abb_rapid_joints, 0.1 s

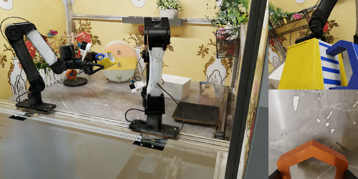R joints 21 85 45 -51 -1 -68, 210 -227 42, -1 0 -100, 100 -2 -1, 79. L joints -40 74 14 66 41 15, 182 17 226, 17 -98 7, -93 -19 -33, 68. Camera -887 -568 528, 87 34 -34, 37 -93 0
T_ROB_R: MoveAbsJ [20.6,85.1,45.3,-50.7,-0.6,-67.7], vmax, fine, tool0;
T_ROB_R: g_MoveTo 79.1;
T_ROB_L: MoveAbsJ [-39.5,74.2,14.0,66.1,41.0,15.0], vmax, fine, tool0;
T_ROB_L: g_MoveTo 67.7;

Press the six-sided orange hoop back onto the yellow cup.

T_ROB_R: MoveAbsJ [20.4,84.4,45.8,-51.5,-1.2,-68.1], vmax, fine, tool0;
T_ROB_R: g_MoveTo 67.9;
T_ROB_L: g_MoveTo 57.5;
